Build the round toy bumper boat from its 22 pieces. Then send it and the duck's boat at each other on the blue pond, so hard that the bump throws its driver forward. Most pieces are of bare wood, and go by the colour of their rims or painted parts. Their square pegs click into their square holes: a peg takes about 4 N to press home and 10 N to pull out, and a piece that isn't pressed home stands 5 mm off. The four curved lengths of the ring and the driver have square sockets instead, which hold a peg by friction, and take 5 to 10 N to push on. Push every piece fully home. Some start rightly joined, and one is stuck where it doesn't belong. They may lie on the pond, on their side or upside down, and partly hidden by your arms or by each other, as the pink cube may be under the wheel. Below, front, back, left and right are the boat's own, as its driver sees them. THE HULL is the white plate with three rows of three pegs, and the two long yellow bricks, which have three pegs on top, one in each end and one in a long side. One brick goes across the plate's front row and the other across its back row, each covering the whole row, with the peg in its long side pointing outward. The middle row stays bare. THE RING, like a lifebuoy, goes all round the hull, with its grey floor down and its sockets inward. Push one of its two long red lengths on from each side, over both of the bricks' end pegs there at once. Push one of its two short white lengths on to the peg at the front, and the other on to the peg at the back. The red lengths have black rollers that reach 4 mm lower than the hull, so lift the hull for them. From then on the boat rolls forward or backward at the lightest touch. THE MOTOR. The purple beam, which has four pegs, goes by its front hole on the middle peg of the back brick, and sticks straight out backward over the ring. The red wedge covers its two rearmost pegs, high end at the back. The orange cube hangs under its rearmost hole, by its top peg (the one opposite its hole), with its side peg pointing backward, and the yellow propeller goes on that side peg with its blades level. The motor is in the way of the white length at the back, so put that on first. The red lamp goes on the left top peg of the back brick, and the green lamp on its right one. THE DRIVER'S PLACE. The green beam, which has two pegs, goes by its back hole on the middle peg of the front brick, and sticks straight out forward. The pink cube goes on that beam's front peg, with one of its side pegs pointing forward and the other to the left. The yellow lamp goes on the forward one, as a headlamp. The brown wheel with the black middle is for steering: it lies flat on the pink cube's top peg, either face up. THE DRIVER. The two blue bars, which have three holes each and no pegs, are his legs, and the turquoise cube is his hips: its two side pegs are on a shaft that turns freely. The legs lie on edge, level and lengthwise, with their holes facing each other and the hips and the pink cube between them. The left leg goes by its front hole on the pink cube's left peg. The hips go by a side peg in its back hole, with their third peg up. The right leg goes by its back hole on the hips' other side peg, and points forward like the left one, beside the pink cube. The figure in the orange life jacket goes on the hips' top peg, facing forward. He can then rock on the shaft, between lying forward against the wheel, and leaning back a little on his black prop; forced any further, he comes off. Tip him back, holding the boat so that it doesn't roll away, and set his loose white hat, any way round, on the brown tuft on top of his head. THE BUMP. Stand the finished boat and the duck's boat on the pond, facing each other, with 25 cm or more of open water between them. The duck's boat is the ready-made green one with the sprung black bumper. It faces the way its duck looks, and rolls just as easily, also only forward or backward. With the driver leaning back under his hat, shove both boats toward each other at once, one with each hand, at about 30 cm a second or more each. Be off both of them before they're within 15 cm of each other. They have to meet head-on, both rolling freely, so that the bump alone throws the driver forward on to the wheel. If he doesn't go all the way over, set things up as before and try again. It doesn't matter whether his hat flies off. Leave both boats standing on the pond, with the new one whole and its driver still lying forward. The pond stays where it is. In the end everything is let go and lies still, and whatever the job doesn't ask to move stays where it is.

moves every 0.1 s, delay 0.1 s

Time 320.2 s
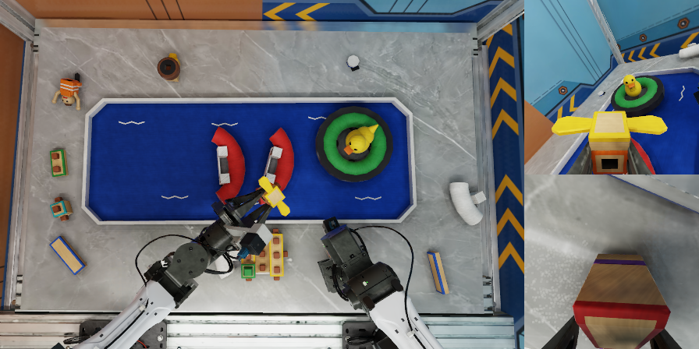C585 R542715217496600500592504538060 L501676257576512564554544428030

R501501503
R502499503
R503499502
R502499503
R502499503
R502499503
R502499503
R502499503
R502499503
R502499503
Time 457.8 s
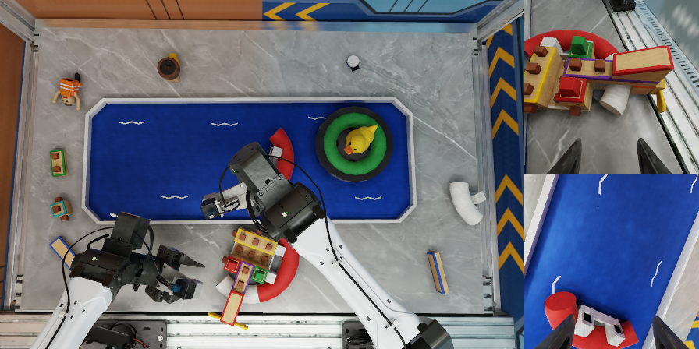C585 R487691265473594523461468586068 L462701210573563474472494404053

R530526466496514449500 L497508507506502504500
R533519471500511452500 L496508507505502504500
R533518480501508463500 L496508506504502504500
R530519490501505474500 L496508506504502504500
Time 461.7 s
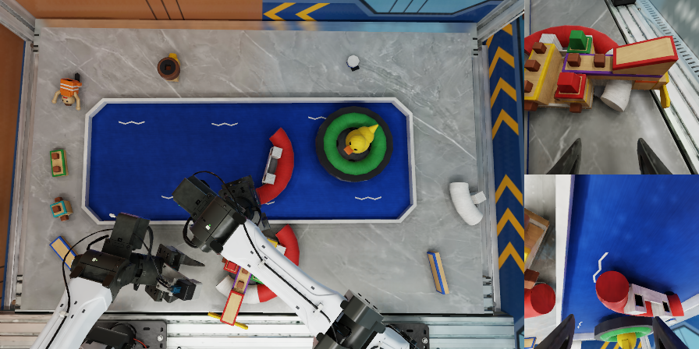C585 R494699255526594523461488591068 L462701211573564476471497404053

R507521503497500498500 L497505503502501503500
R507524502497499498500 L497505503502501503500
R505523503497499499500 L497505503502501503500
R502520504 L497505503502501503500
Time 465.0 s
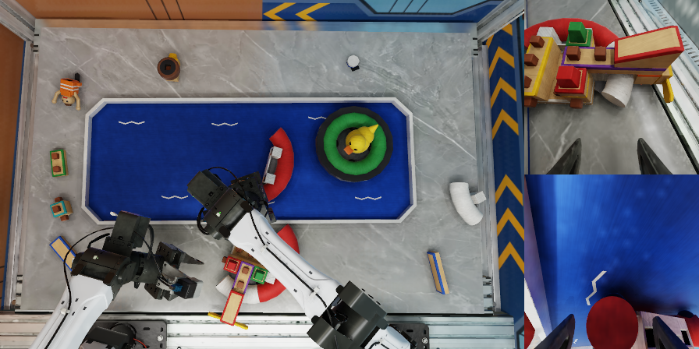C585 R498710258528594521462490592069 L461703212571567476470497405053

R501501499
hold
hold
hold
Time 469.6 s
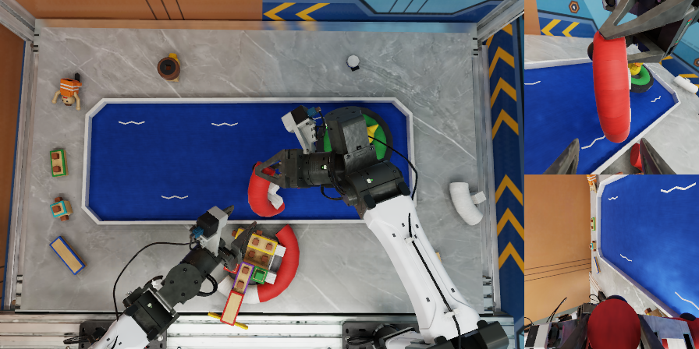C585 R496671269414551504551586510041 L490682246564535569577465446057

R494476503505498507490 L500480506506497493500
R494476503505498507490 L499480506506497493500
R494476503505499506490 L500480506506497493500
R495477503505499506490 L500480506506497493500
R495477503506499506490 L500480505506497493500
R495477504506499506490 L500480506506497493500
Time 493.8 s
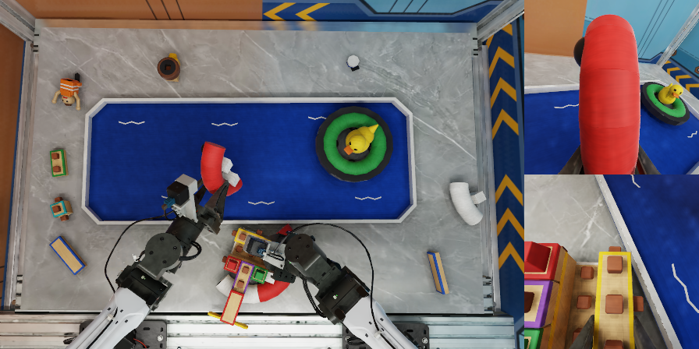C585 R497707230434572522530498595031 L477682265550527582585465460040

R501501501499500499470
R501501501500500499470
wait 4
R500491501
R500481502500500500490
R501470504501498500490
R501460507502496502490
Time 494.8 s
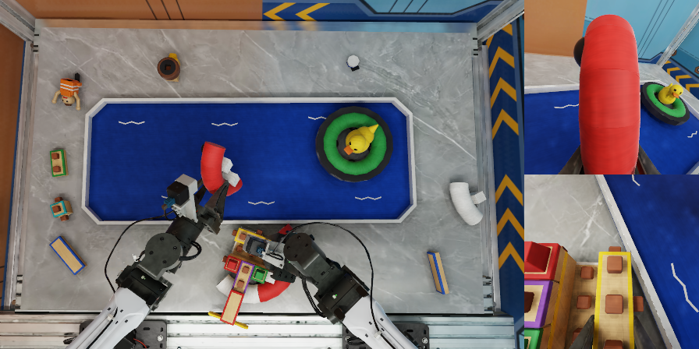C585 R498706230437574521530498595031 L477682265550527582585465460040

R503456519503487504490 L495500496498504500490
R503454534504479507490 L490500493497508500490
R507450545507472512490 L476502485490512496490
R511449553511468517490 L465502480485513493490
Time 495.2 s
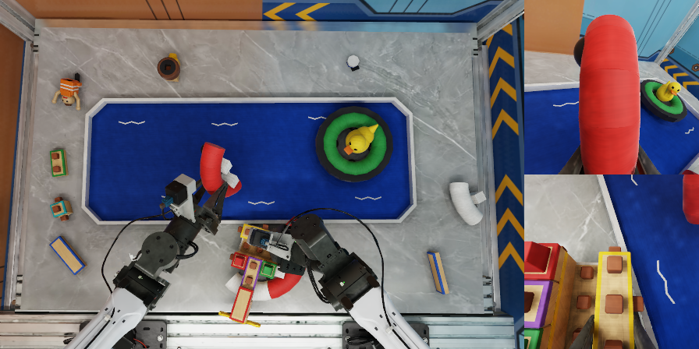C585 R501701234437577511520502598031 L475683264553528580583464458040

R517440561519472523490 L472502477476514484490
R521434568526476527490 L486506475467515477490
R516442540520477527490 L515512472459521472490
R510455513512477524490 L535508471455526468490
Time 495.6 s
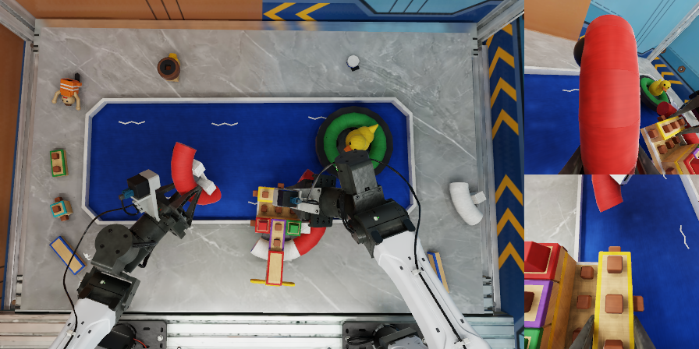C585 R513688261426566511501484599031 L463683260565535567571439464040

R496465496507480521490 L551495467458532467490
R488467493505484519490 L555488461460535468490
R485469490502489516490 L548482462468533473490
R488472489499493513490 L541478466475530478490
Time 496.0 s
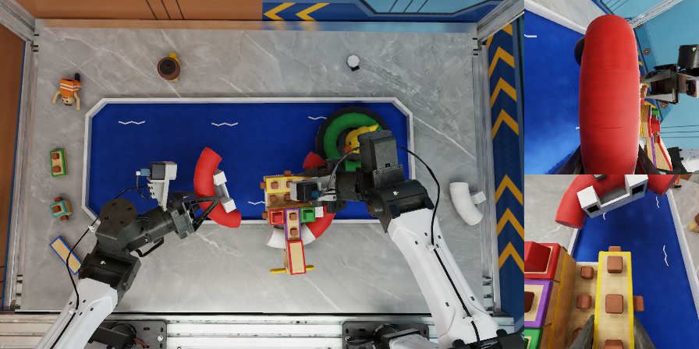C585 R514686263419559505489477597031 L478682252589531532539411477040

R490475488498495512490 L530482479484520485490
R491476489497496511490 L524487490491512491490
R491475489497496511490 L514491494495507494490
R491476489497496511490 L506492496498504496490
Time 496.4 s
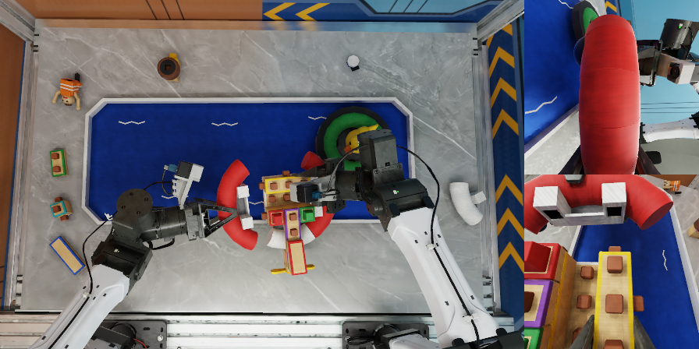C585 R514686263419559505488477597031 L485679247596524515526405485040

R491476489497496511490 L501492498499503497490
R491475490497496511490 L500493498500503498490
R491476490497496511490 L500494498500503498490
R491476490498496511490 L501494498
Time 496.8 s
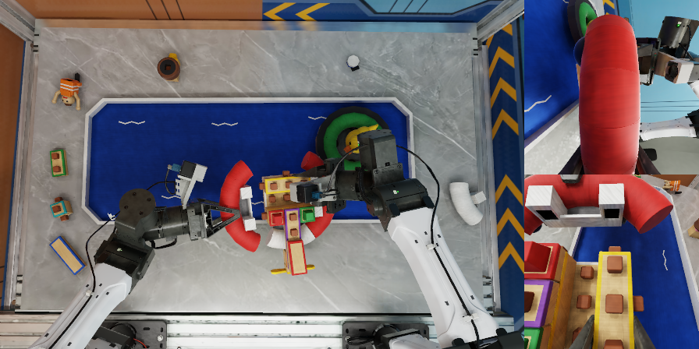C585 R514686263419559504488477597031 L486679247596523514525404486040

R491475490498496511490 L501495498
R491475490498496511490 L501495498
R491475490498496511490 L500495498
R491475490498496511490 L500495498
R491475490498496511490 L500495498
R491476491498496511490 L501495498
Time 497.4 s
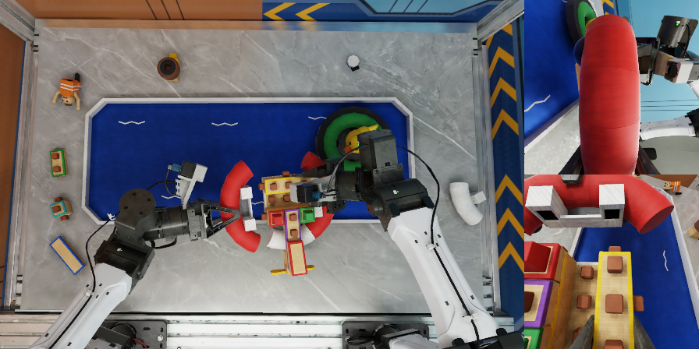C585 R514685262419558504488477597031 L486679247596523514525404485040

R493478492499497509490 L501495498
R494480494499497508490 L500495498
R495482495500498507490 L500495498
R495483496500498506490 L500495498
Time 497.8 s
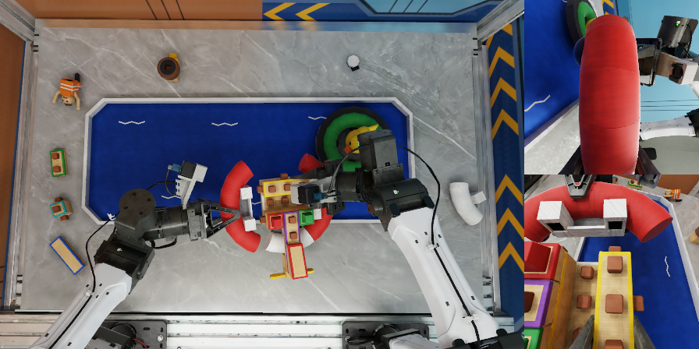C585 R513684261417555501488478597031 L486679247596523514525404485040

R496484496500498506490 L501495498
R496485496500498506490 L500495498
R496485496501498506490 L500495498
R496485496501499505490 L500495498
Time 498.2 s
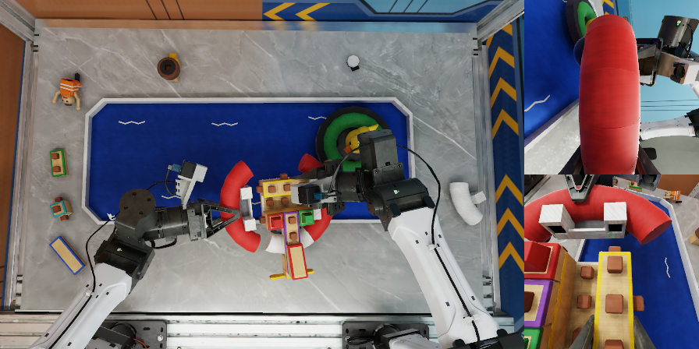C585 R513683261416555501487479597031 L486679247596523514525404485040

R496485497501499505490 L501495498
R496486497501499505490 L501495498
R496486497500499505490 L500496499
R496486497500499505490 L500496499
R496486497500499505490 L500496499
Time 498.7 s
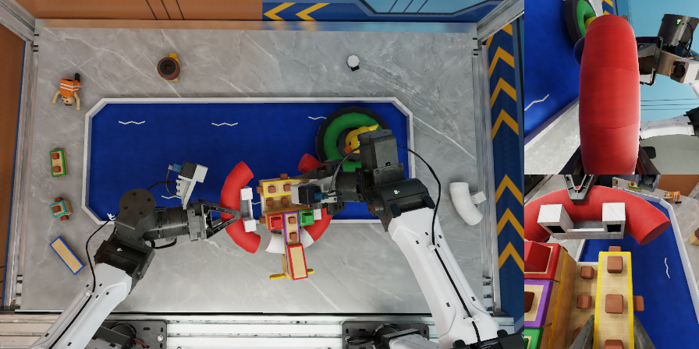C585 R512683261416555501487479597031 L486678247597522513524404485040

R496486497500499505490 L500496500
R496486497500499505490 L500496500
R496487497500499505490 L500496500
R497489498500499504490 L500496500
R498493498 L500496500
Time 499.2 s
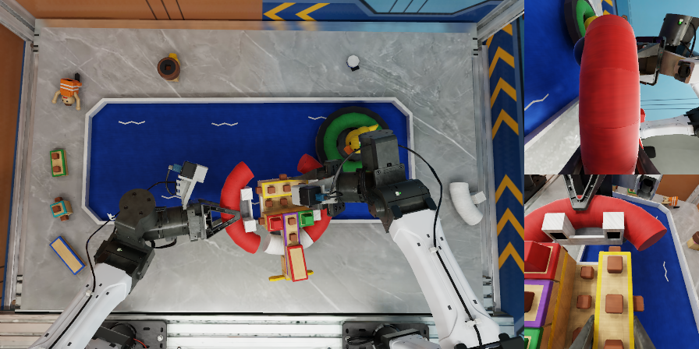C585 R512680261414552501487478597031 L486678247597522512524404485040

R499497499 L500496500
L500497500
hold
hold
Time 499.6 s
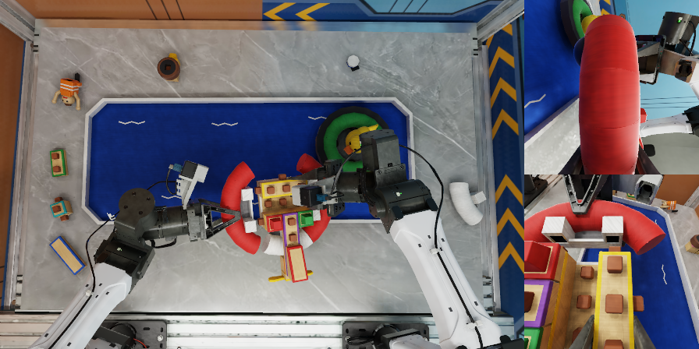C585 R512680261414551501487477597031 L486677246597521511523404485040

hold
L498500503499499501490
L497499505499498501490
L500500504
L504501502
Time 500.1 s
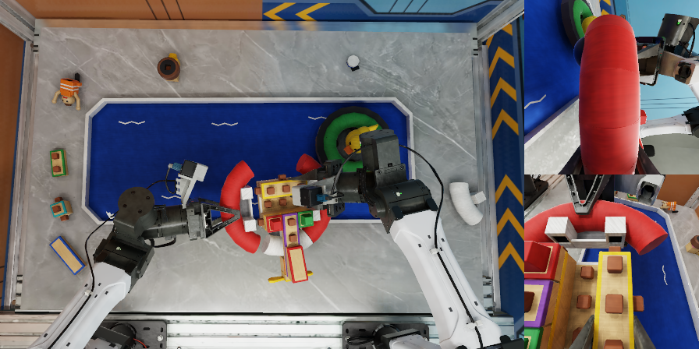C585 R511680260414551500487478597031 L486677247597521512523404485039

L506502500499500501490
L504502501
R499499500 L504503502
L504505502
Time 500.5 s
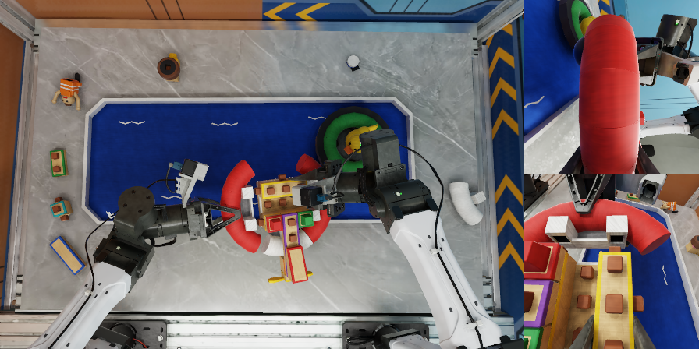C585 R511680260414551500487478597031 L486676247597521512523404485039

R499499499500499501490 L506506502
R498499499 L507505502
R498499499 L508504503
R498499499 L506503503
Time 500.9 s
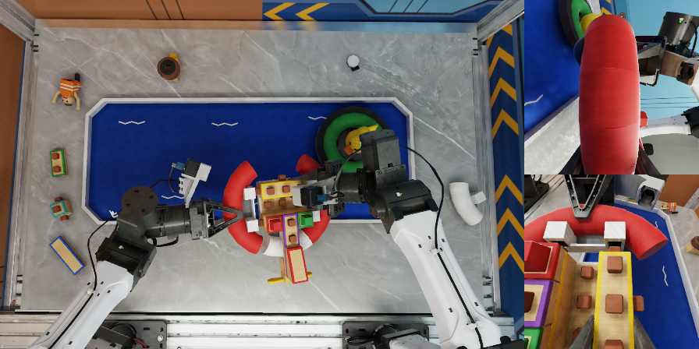C585 R511679260413550500487478597031 L487677247597522510523404486039

R498499499 L505503503
R498499500 L502503503
R498499500 L501504502
L501504502
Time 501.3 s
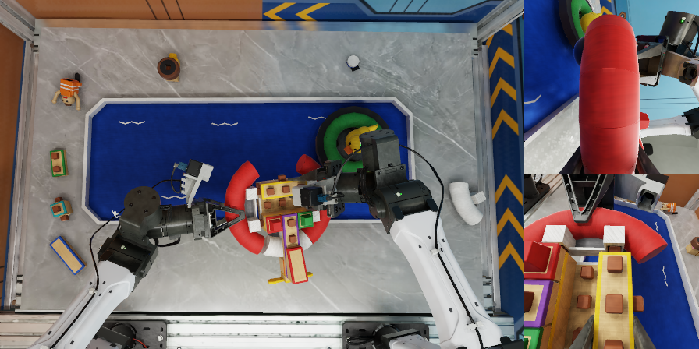C585 R511679260413550500487478597031 L488677247597522510523404486039

L501504502
L501504502
L501504502
L501504501
L501504501
L501504501
L501504501
L501504501
L501504501
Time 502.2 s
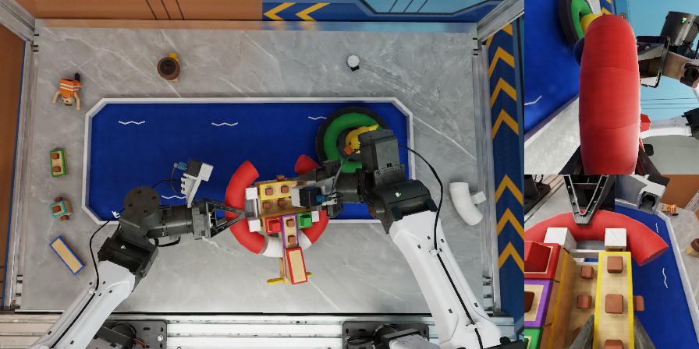C585 R511679260413550500487478597031 L488677247597522511523404486039

L501504501
L500504501
L500504500
L500504500
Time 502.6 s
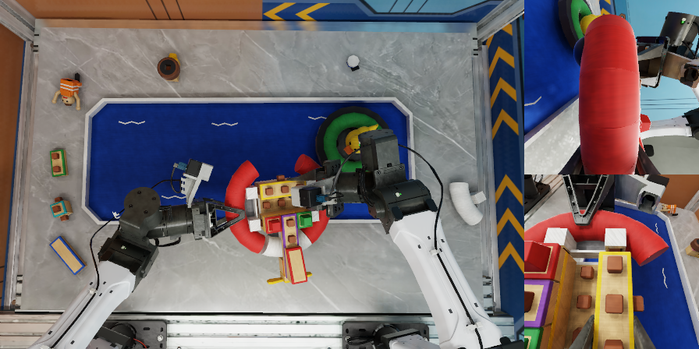C585 R511679260413550500487478597031 L488677247597521511523404486039

L500503500
L500503500
L500503500
L500504500
L500503500
L500503500
L500503500
L500503500
L500503500
L500503500
L500503500
R497498498500499502490 L501503499
R495495496500498503490 L503503498499501501490
R492492495500497504490 L504502497
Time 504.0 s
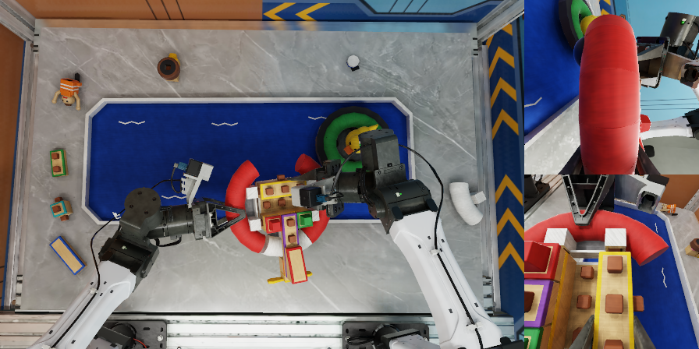C585 R511679260413550500487477596031 L489677247597522512523404485039

R490490493499496506490 L506502497
R487487492499495507490 L507502496
R487487492499495507490 L506501496
R486484491499495508490 L504501496
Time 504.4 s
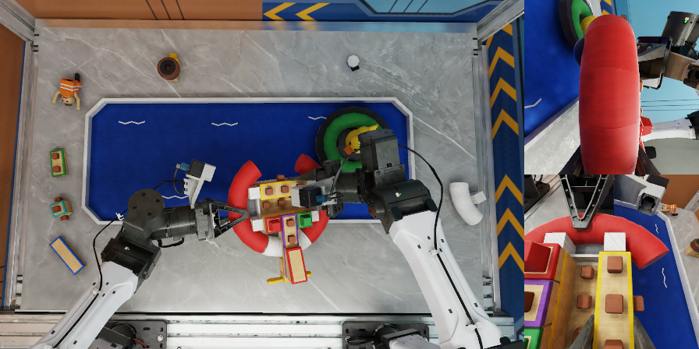C585 R511679260413550500487477596031 L490678247597522512524404485039

R484482489499494510490 L505502496498502500490
R482479487499493511490 L507502494498503500490
R479476486499492513490 L508502494497503500490
R477474484498491514490 L510503493497503501490
R475471482498490515490 L511503492497504501490
R473468480498489517490 L511504491497504501490
R471465478498488518490 L512504491497504501490
R469463476498487519490 L513505490497505501490
R467460475498486521490 L514505489496505501490
R466457473497485522490 L515505488496505501490
R464454470497484523490 L516506488496506501490
R462452468497483525490 L517506487496506501490
R460449466497481526490 L517507486496506501490
R460449466497481526490 L517507486496506501490
R461449466497482526490 L517507486496506501490
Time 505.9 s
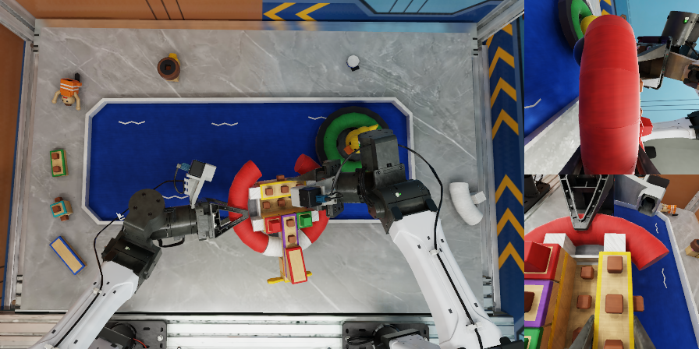C585 R511679260413550500487477596031 L490678247597522512524404485039

R461449466497482526490 L517507486496506501490
R460449466497482526490 L517507486496506502490
R460449466497481526490 L517506486496506502490
R460449466497481526490 L517507486496506502490
R460449466497482526490 L517507486496506502490
R460449466497482526490 L517506486496506502490
R460449466497481526490 L517507486496506502490
R460449466497481526490 L517507486496506502490
R460449466497482526490 L517506486496506502490
R460449466497482526490 L517507486496506502490
R460449466497481526490 L517507486496506502490
R500500500500500500490 L500500500500500500490
hold
R498498498 L500500499
R498498498
R495495496500498503490 L501500498
R492492495500497504490 L502500497500501502490
R490489493500496505490 L503501497500502503490
R487487492499496507490 L504501496499502503490
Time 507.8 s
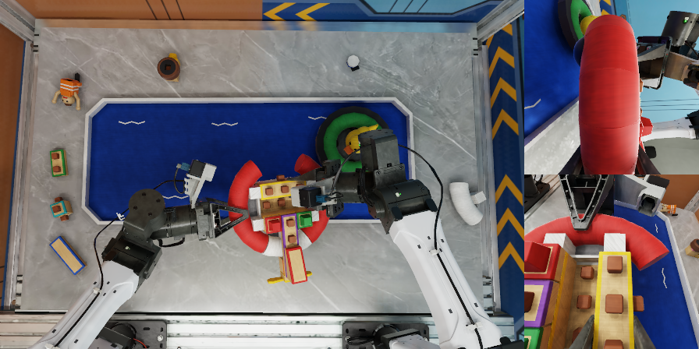C585 R511679260413550500487477596031 L490678247597522512524404484039

R487486492499496507490 L504500496499502503490
R485484490499494508490 L505501496499503502490
R482481488499493510490 L506502495498504502490
R480478486499492511490 L506502495498505501490
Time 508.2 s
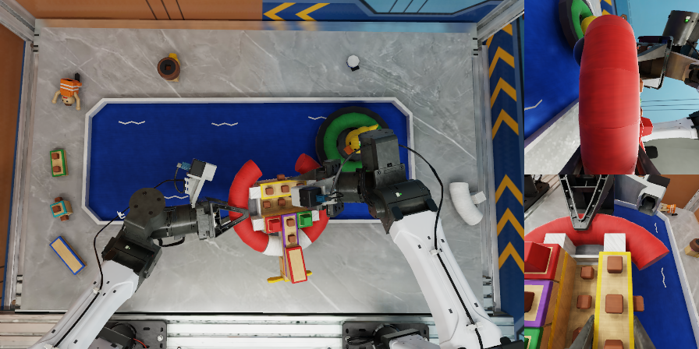C585 R511679260413550500487477596031 L490678247597523512525404484039

R478475484499491513490 L507503494498506501490
R475473482498490514490 L508504494498507500490
R473470480498489515490 L508505493498506500490
R471468477498488517490 L509506491497506499490
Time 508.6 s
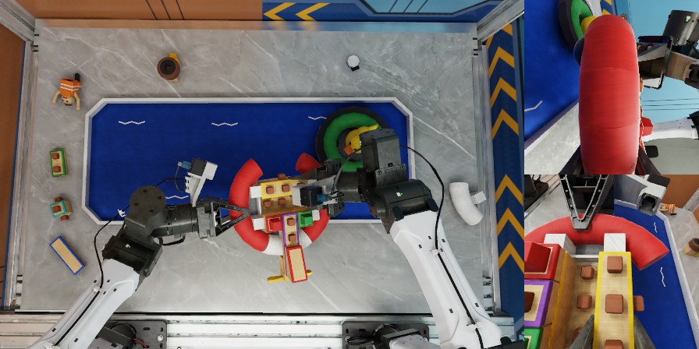C585 R511679261413550501487477596031 L490678248597523512525405483039

R468465475498486518490 L510506490497505499490
R466462473498485520490 L510507489497505498490
R464459471497484521490 L511508487496504498490
R462457469497483522490 L512508486496504499490
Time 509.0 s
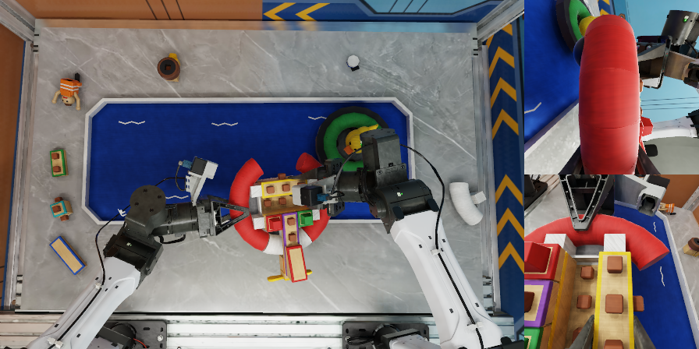C585 R511679261414550501487476596031 L490678248597521511523404482039

R461454467497482524490 L512507484496504501490
R459451465497481525490 L514507483496504502490
R457448464496480527490 L515507482496504503490
R458448464496481527490 L515507482495504503490
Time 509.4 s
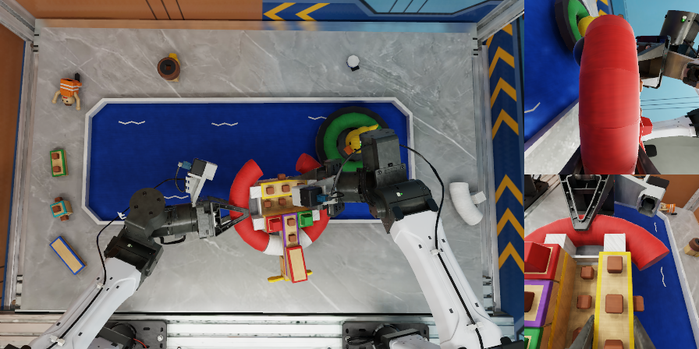C585 R511679261414550500487477596031 L490678248597520512522404482039

R458448464496481526490 L514507483495505502490
R458448465496481527490 L514506483495505502490
R458448465496481527490 L514507483495505502490
R458448465496481527490 L514507483495505502490
R458448465496481527490 L514507483495505502490
R458448465496481527490 L514507483495505502490
R458448465496481527490 L514507483495505502490
R458448465496481527490 L514507483495505502490
R458448465496481527490 L514507483495505502490
R458448465496481526490 L514507483495505502490
R458448465496481527490 L514506483495505502490
R458448465496481527490 L514506483495505502490
R500500500500500500490 L500500500500500500490
hold
R498498498 L500500499
R497498498
R500500500500500500490 L499499499
R503503502500501498490 L499499499
R504505503 L498498499
R506506504500502497490 L498498500
R506506504500502497490 L498498500500500500523
R505506503500502497490 L498498500500500499523
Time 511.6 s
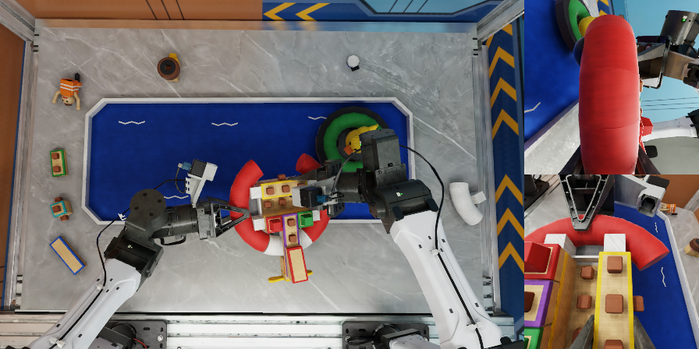C585 R511679260414550500487476596031 L490678248597521512523404482040

R504506503500502497490 L498498500500500500521
R504506503500502497490 L498497498
R504506503500502497490 L498498498
R505506503500502497490 L498498498
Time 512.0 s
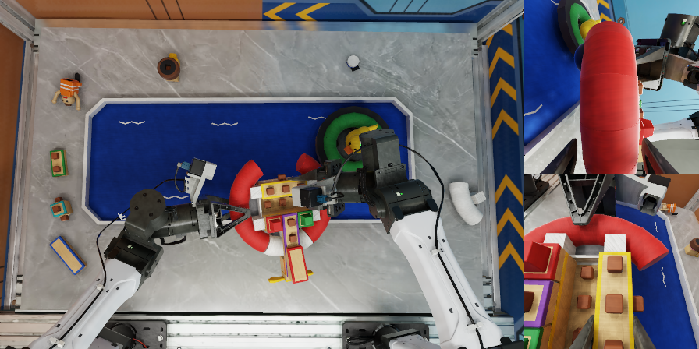C585 R511679260414550500487477596031 L490678248597521514523404482061

R505506503500502497490 L498498497
R504505503500502497490 L489497495
R503505502 L480496493
R503505502 L470493492
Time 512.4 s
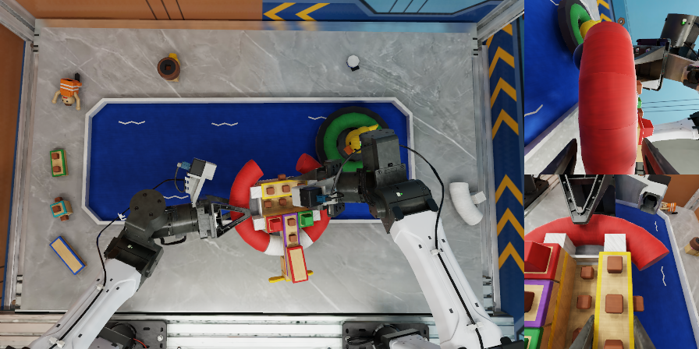C585 R511679260414551501487477596031 L490679248597521514524405482061

R503505502 L464488491
R504505502 L463478506502497500500
R504505502 L463472518504492501500
R512510501499501498490 L462465531505486503500
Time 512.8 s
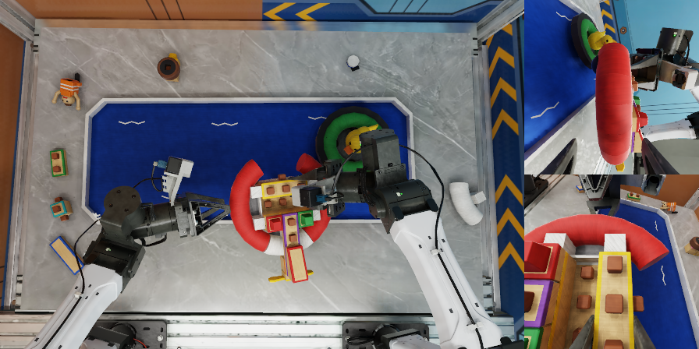C585 R511679261414551501487477596031 L479676251595522520526405481061

R521515500497501499490 L460458540506482503500
R530517501498501498490 L457457540506480504500
R535519501 L455460537505479505500
R522517501493502494490 L458465529503480505500
